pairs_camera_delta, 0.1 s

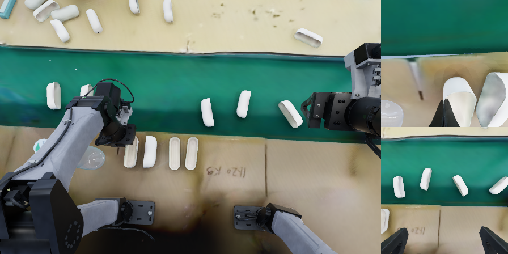R 295 -43 426, 1 -23 97, 100 3 -1, 92. L -218 52 671, 3 38 92, 100 4 -5, 0. Camera 702, 0 -27 -96

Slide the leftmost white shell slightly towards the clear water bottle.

R: position x=+0 y=+0 z=+0 | L: position x=+0 y=+0 z=+0 rotation rx=-0.1 ry=+0.0 rz=+0.0 grip=+22
